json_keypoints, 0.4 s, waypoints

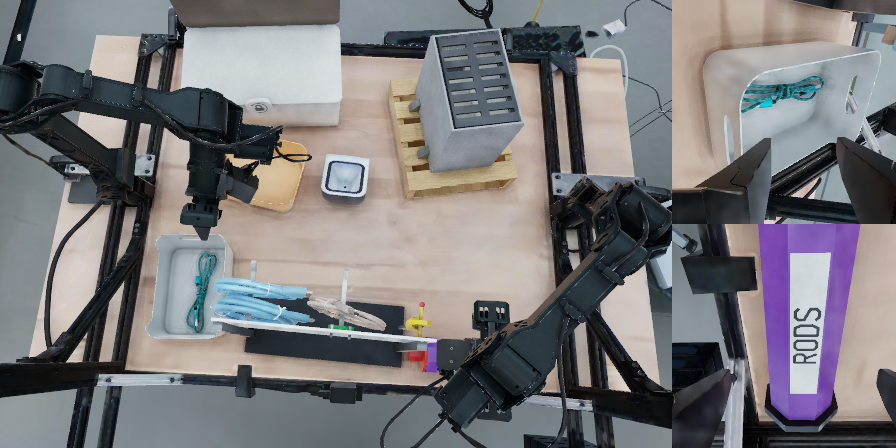R -302 -250 98, -2 -22 -97, 100 -3 -1, 77. L -102 257 137, -67 13 -73, -75 -12 66, 35. Camera -307 12 942, 27 2 -96, 5 -100 0
{"right": {"points": [-299.7, -223.2, 214.9, -350.3, -248.7, 98.5, -253.1, -251.6, 97.5]}, "left": {"points": [-22.3, 241.2, 225.2, -122.8, 253.6, 155.2, -81.9, 260.1, 119.2]}}

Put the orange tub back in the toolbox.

{"right": {"points": [-299.8, -223.4, 214.7, -351.0, -248.9, 98.3, -252.9, -251.8, 97.2]}, "left": {"points": [-13.3, 262.4, 231.9, -86.4, 290.8, 136.9, -41.4, 268.8, 112.1]}}
